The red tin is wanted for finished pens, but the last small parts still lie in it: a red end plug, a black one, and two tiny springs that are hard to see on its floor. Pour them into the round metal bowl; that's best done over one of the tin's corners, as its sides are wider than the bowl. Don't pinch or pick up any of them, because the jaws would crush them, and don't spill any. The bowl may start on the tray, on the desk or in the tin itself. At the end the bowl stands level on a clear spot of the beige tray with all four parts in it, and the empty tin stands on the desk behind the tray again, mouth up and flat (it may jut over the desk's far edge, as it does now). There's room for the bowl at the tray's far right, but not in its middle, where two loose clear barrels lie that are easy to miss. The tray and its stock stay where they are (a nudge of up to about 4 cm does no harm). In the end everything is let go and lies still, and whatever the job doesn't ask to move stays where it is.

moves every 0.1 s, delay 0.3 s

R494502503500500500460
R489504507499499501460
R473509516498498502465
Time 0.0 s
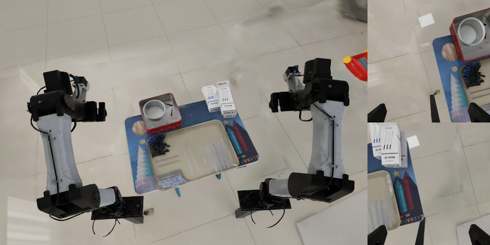C559 R589656362499589546600499505095 L412656352499589546600499503095

R460515524497498503486
R445521532497498503492
R438523537498500503500
R435525538499502503500
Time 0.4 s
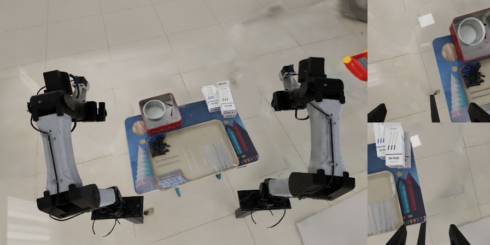C559 R584657364497589545600499508046 L412656352499589546600499503095

R435526539500504503500
R434524538502505503500
R433521538504506503500
R431521537506506504500
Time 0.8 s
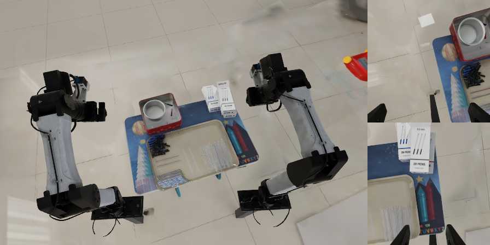C559 R562666374491591540599503516042 L412656352499589546600499503095

R431522536506506504500
R431524535507506504500
R430525535508506504500
R429526533509507505500
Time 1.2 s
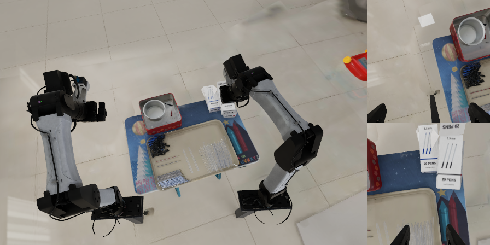C559 R539675384489591540599505516042 L412656352499589546600499503095

R428527531509507505500
R428528530510507506500
R428530529511506506500
R432530526512506506500
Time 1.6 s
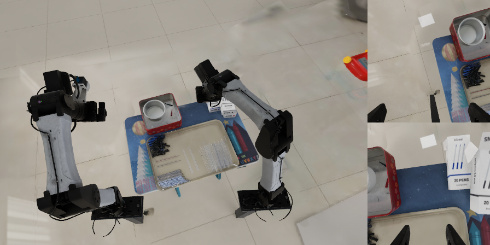C559 R516686393487589544599508515042 L412656352499589546600499503095

R435529525512506506500
R444525522512506507500
R450521520511505507500
R462517516510505506500
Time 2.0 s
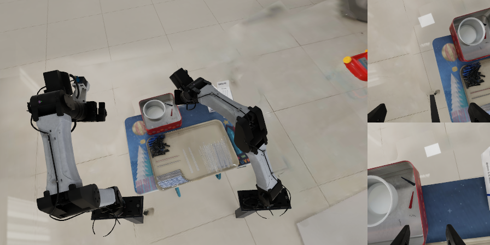C559 R492697400484584551598511513042 L412656352499589546600499503095

R467513515509505505500
R477509511507504503500
R483507508506503502500
R492505505504502501500
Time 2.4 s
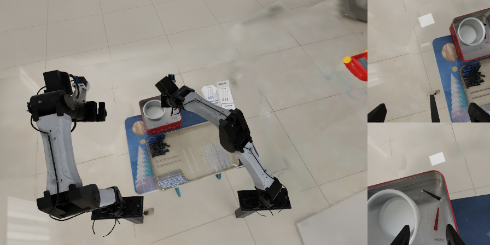C559 R477706405480579558598516512042 L412656352499589546600499503095

R496503504503502500500
R498504503502502500500
R499505502
R498505502
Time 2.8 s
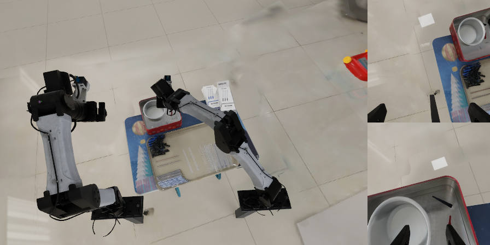C559 R472707407478576562598519511042 L412656352499589546600499503095

R499506502
R499506502
R499506502
R499506502
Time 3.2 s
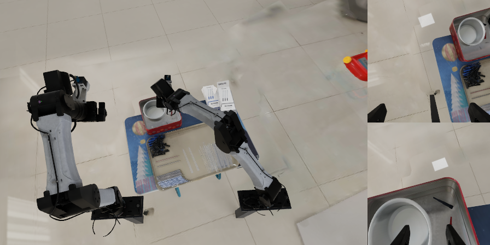C559 R472707407478575562597519511042 L412656352499589546600499503095

R499506502
R499506502
R499505501
R499503500
hold
R498499500
hold
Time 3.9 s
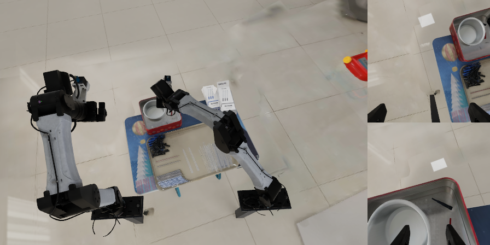C559 R472708407479575563598518510042 L412656352499589546600499503095

R498499500
hold
hold
hold
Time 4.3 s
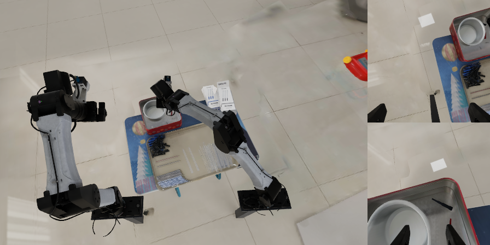C559 R472708408480575563598518510042 L412656352499589546600499503095

hold
R498504499
R498509499
R496519499
R496527500
R497529499
R499530498
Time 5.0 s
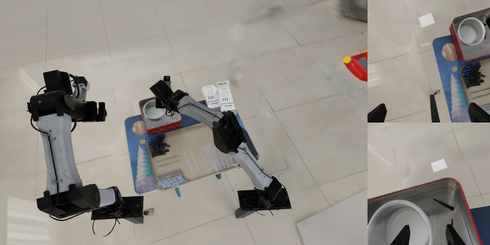C559 R471708408479574564598519510042 L412656352499589546600499503095

R499526498
R499521499
R499517499
R500517498
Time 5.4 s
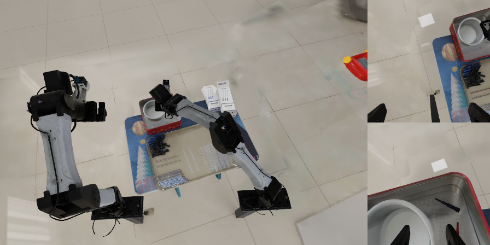C559 R469715408479574564598519510042 L412656352499589546600499503095

R501517498
R501517498
R502517498
R502517497
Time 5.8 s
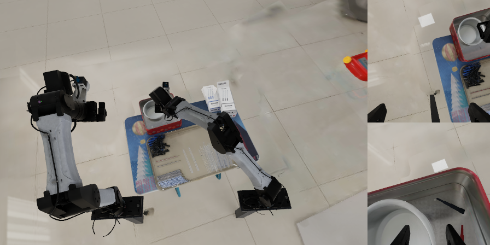C559 R468719408479574564598519510042 L412656352499589546600499503095

R502516497
R502513497
R503512497
R504510497
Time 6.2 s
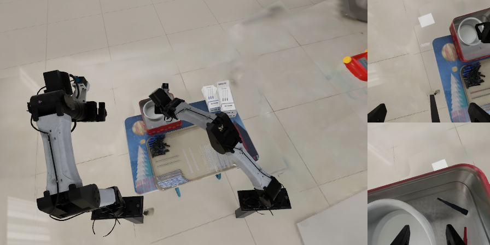C559 R468721408479574564598520510042 L412656352499589546600499503095

R504509497
R504509497
R504509497
R504509497
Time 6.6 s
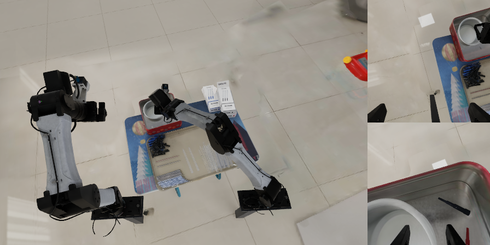C559 R467722408478573564598520510042 L412656352499589546600499503095

R504509497
R504508497
R504509497
R504507497
R503506498
R503505498
R503504498
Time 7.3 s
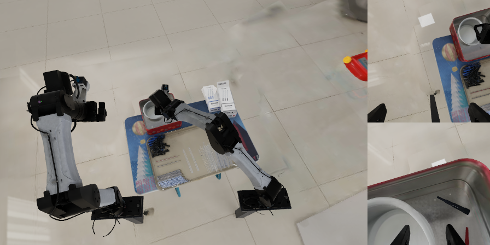C559 R468723408479574564598519510042 L412656352499589546600499503095

R503504498
R503504498
R502503499
R502503499
R502503499
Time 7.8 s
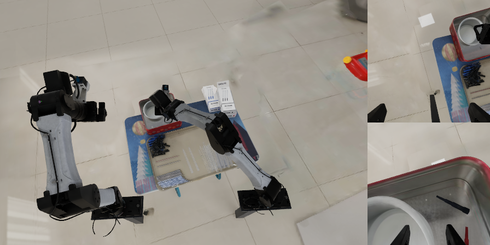C559 R468723407479574564598519510042 L412656352499589546600499503095

R502503499
R502503499
R502502499
R502503499
R502502499
R502502499
R501501499500500499460 L500500500500500500460
R501500500500500499460 L500500500500500500460
R501499500500500500479 L500500500500500500465
R503502499499500498491 L500500500500500500486
R503502498499500498491 L500500500500500500492
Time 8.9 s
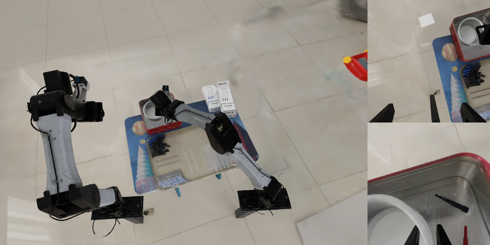C559 R468724407479574564598519510016 L412656352499589546600499503066

R503503498499500498491
R503503498
R503502498
R503503498
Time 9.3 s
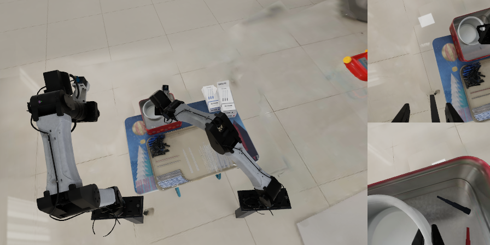C559 R468724408479574564598520510010 L412656352499589546600499503042

R503503498
R503503498
R503502498
R506498496498499496491 L502503501499498498500
R509494494497499495491 L505506502498496496500
R514477491496499494491 L512516505495489490500
R518460488495499493491 L517524508492483484500
R517435491497499495491 L525533511489476478500
R512410496501499500491 L528536514488470475500
R519400499506500506491 L533537515487467473500
R532402499509500510491 L535535517487465472500
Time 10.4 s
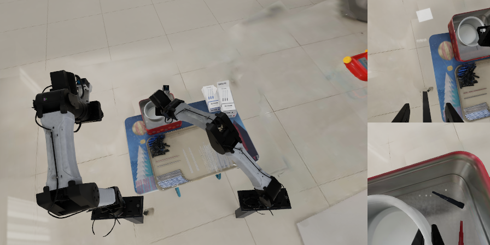C559 R470723406482577561598516509010 L415661353503591540599491513042

R551427490508500508491 L537534517486463472500
R559448490508499508491 L538534517486462472500
R563468489506499508491 L539533517485462472500
R561478488506497507491 L539532517484462473500
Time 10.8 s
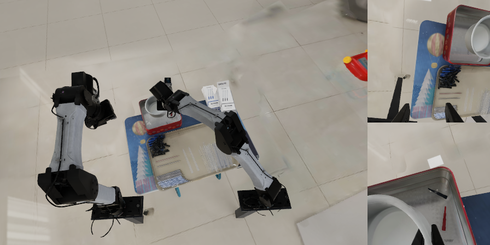C559 R476705402483577561598515509010 L424673357514595528587475543042

R557479485506496508491 L540531517483463473500
R553477484507495509491 L541531517482463473500
R551478484508495509491 L541530516481463473500
R550482484508495509491 L541529516480463473500
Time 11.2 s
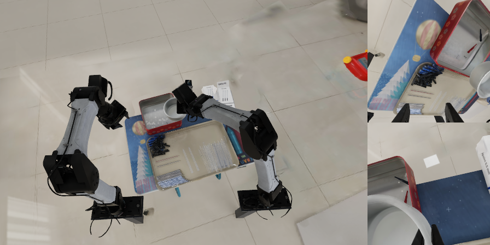C559 R500703394485578561599513508010 L435685361528594519559467574042

R549489484508495508491 L539526516480465474500
R547494484508495508491 L538524515480467475500
R538499487508496507491 L534520513481471478500
R530501491508497507491 L531517511482474479500
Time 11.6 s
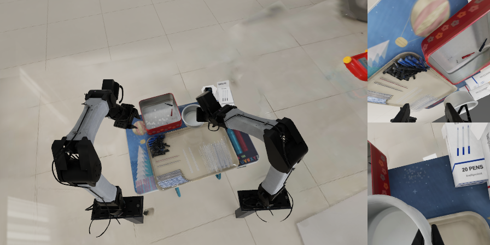C559 R521706385484578561599514508010 L446695365542589514523474594042

R514503498508497507491 L526513509485478482500
R505506503507498507491 L522511507486482484500
R498502506506498506491 L517507504489487488500
R496500507505498505491 L514505502491491490500
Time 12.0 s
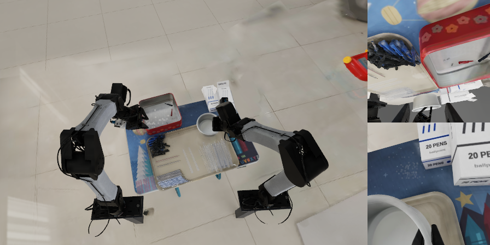C559 R537713377484578561599515508010 L455703369554583514493488599042

R496497507504498504491 L510504498493494493500
R496494506503498504491 L508503496494496495500
R496491506503498504491 L507503494494498496500
R496491506503498504491 L506503494495499496500
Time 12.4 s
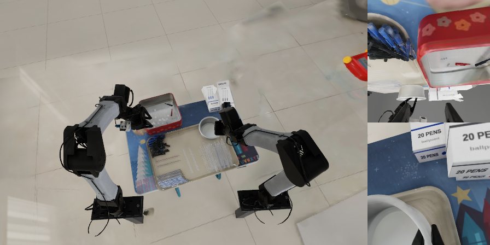C559 R539718376482577562598516508010 L458705372559579516480496598042

R497491506503498504491 L506503493495500496500
R497491506503498504491 L505503493495500497500
R497491505503499504491 L505503493495500497500
R497491505503499503491 L505503493495500497500
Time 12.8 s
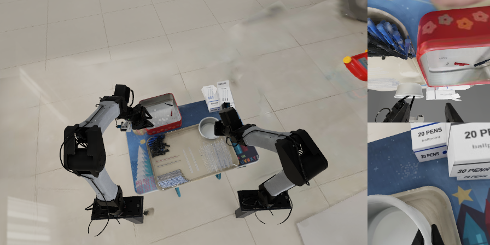C559 R539718376482577562598516509010 L459705372560578516477497597042

R497492505503499503491 L505503493495500497500
R497492505503499503491 L505503493495500497500
R497492505503499503491 L505503493495500497500
R497492504503499503491 L504503493496500497500
R497492504503499503491 L503503494496500498500
R498492504502499503491 L502502495
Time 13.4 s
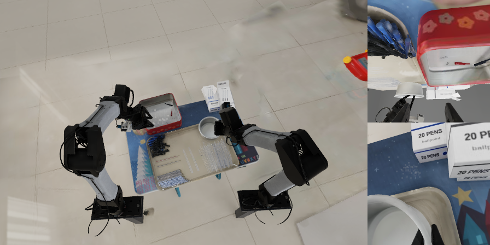C559 R539718376482576562598516509010 L459705372561578516477498597042

R498493503502499503491 L501501497
R498493503502499503491 L501500498
R498493503502499503491 L501500498
R498493503502499503491
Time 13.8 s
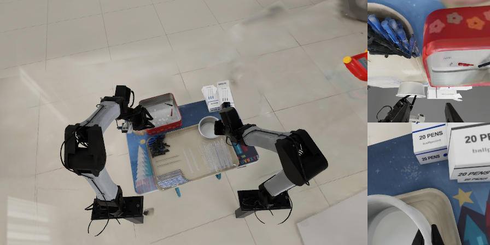C559 R539717377481576563598517509010 L460705371562577514477501597042

R498493503502499503491
R498493503502499503491
R499494503502499502491
R499494502
R499495501
R499495500
R499496500
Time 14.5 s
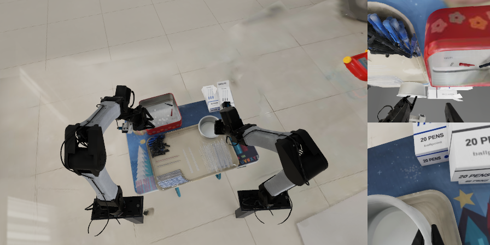C559 R538717377480575563598518510010 L460705371562577513477502597042

R499499501
R500501501
R499501501
R500504501
R500507502
R500508501
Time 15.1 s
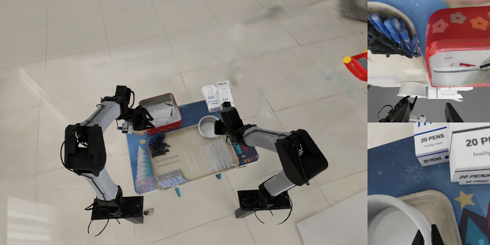C559 R538717377479575563598518510010 L460705371562577513477502597042

R500510501
R500510500
R500509501
R501509500499500500491
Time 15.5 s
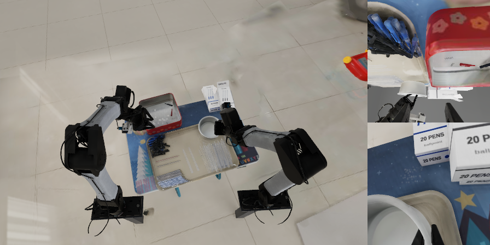C559 R538719377479574564598519510010 L460705371562577513477502597042

R501509500499499499491
R501509499
R502510498498499499491
R503511497497500498491
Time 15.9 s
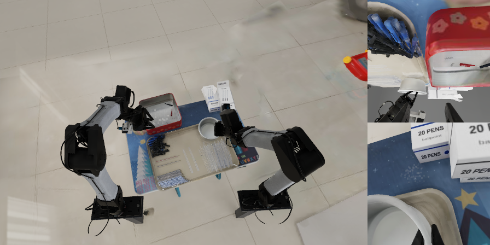C559 R539721377479574564598519510010 L460705371562577513477502597042

R502509498
R502509496497500498491
R503510495497500498491
R504511494497500497491
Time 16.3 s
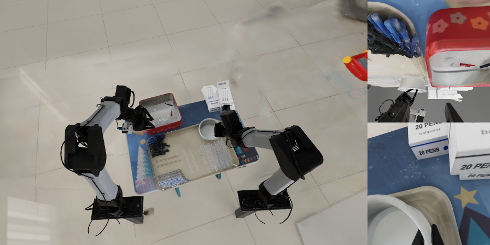C559 R539723377479575563598518510010 L460705371562577513477502597042

R505513493496500496491
R506515491494500496491
R500500500500500500491
hold
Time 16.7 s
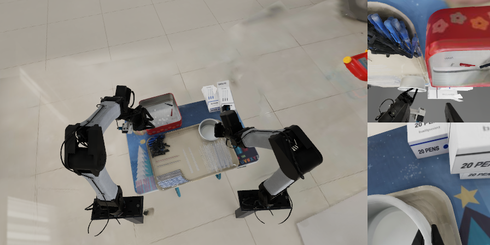C559 R539723377479575563598518510010 L460705371562577513477502597042

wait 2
R500501500500500500540 L503505501
R500501500500500500540 L505509501
R501501499500500500531 L511519503
R501502498 L515529504
R501502498 L514536503
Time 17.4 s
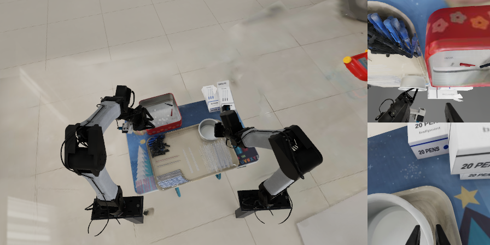C559 R539723377479575563598518510033 L460706371562577513477502597042

R501500498 L511538503
R502495498 L506531505
R502489498 L503526506503498501500
R502478498 L500519504503499501500
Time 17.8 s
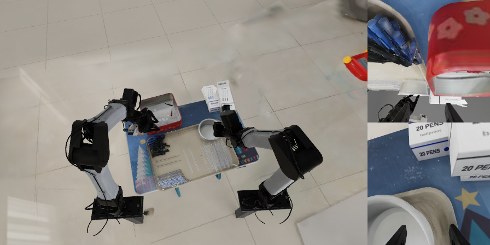C559 R539723377479574563598519511050 L466713371563577510479504598042

R502468499 L499516503
R502462500 L498511501
R503465499 L497509499
R504474496496500498500 L497508497
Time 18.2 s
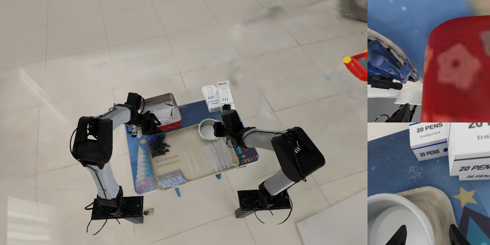C559 R539720377479574563598519511050 L468719372564576512479503598042

R504485494495500497500 L497508496
R504489493495500497500 L497508496
R504489494496500497500 L497508496
R503486496497500498500 L497508496
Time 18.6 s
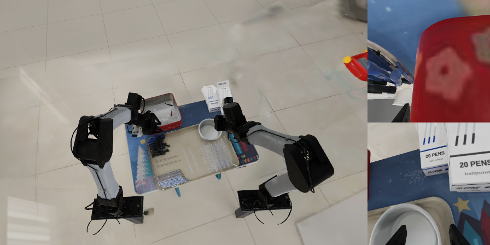C559 R539709379478572565597520511050 L468720374564576513479502598042

R502484498 L497508496
R502484498 L497508496
R502488497 L497507496
R502488497 L497505498
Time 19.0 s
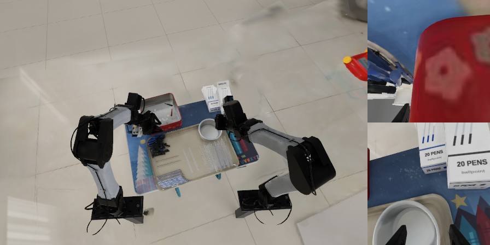C559 R539706378479575563598519510050 L468720373564576513479501598042

R502487498 L498502500
R502487499
R502488499
R502491499
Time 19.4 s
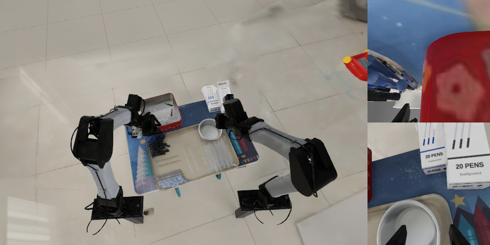C559 R539704377479575563598518510050 L467722372563576512478502598042

R502493498
R501493499
R501493499
R501492500
